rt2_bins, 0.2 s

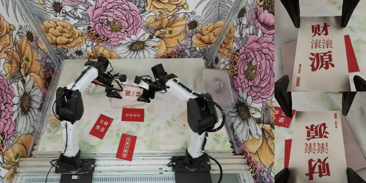R 370 -45 139, 11 68 -72, 98 -21 -5, 89. L 390 64 147, -13 -69 -71, -98 19 0, 94. Camera -150 -13 966, 54 -1 -84, -2 -100 0

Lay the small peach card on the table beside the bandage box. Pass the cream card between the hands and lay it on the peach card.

0 128 128 128 128 128 128 26 128 128 127 128 129 128 0
